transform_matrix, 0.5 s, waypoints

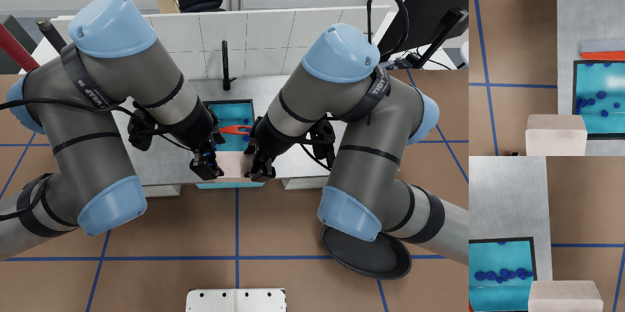R 385 -36 245, 0 34 -94, -100 1 0, 58. L 386 29 276, -1 -34 -94, 100 -2 0, 80. Camera 154 -2 700, 49 0 -87, -2 -100 -1
right matrix: -0.014 -1.000 0.001 0.385 -0.941 0.014 0.339 -0.036 -0.339 0.004 -0.941 0.245; gripper: 0.058
left matrix: 0.013 1.000 -0.009 0.386 0.941 -0.015 -0.338 0.029 -0.338 -0.004 -0.941 0.276; gripper: 0.080

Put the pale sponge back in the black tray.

right gripper: 0.019
left matrix: 0.016 1.000 -0.008 0.386 0.939 -0.018 -0.343 0.032 -0.343 -0.002 -0.939 0.291
